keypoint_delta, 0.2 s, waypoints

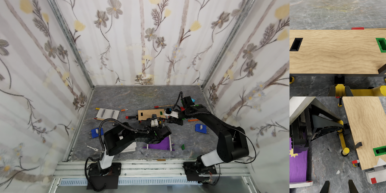R 191 767 412, -61 79 8, 13 -1 99, 24. L 72 827 424, -7 50 86, 100 0 8, 13. Camera 893, 1 77 64, 100 -1 0

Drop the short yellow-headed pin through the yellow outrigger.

R500500500500500504499500496 L500507500487500499513500501
